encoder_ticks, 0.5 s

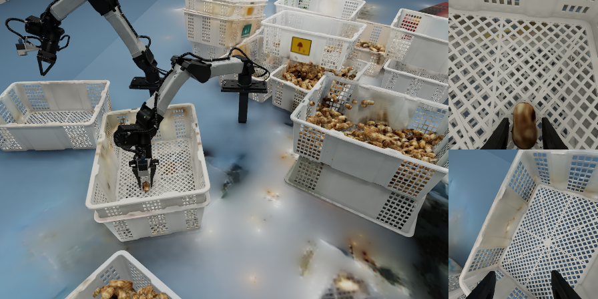R joints -92 116 87 -42 -37 -23, 87 -657 285, 60 -27 -76, -75 -52 -40, 59. L joints -42 166 129 -23 -31 -51, 518 -136 91, 66 9 -75, 26 -96 11, 36. Camera 1200 188 911, -73 -4 -68, -6 100 0
1005,3369,3033,1567,1624,1784,59,1574,3933,3513,1782,1700,1469,36

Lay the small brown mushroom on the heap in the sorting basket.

1262,3414,3135,1433,1663,1718,60,1576,3942,3524,1784,1711,1473,26
